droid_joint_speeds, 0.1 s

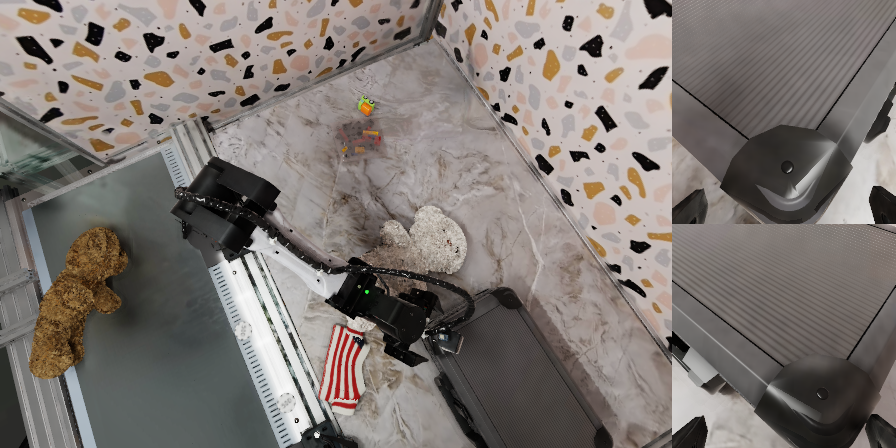R joints -51 104 59 -47 -56 -92, 294 -445 79, 63 54 -55, 65 -76 0, 93. L joints -57 114 67 11 -6 -4, 300 -139 78, 51 -63 -58, -78 -63 0, 93. Camera 155 0 750, 11 22 -97, 89 -45 0

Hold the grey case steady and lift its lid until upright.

[0.02, -0.28, -0.44, 0.75, -0.01, 0.72, 0.00, -0.16, 0.06, 0.11, -0.17, -0.65, -0.52, 0.00]
